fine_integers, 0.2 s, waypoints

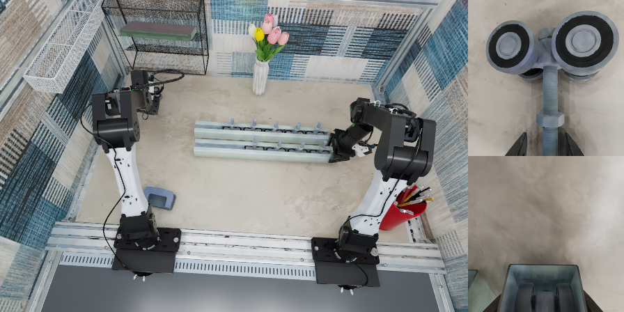R 344 -304 25, -1 26 -97, -100 0 1, 55. L 528 423 19, 54 22 -81, 3 -97 -25, 31. Camera -191 41 877, 51 1 -86, 6 -100 2
34389,-30352,2536,-20840,20859,2812,5519,52766,42327,1900,-27718,682,-8211,3055

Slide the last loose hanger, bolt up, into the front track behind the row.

34391,-30416,2140,-20971,20894,2720,4494,52977,42197,2182,-27663,683,-8312,2950
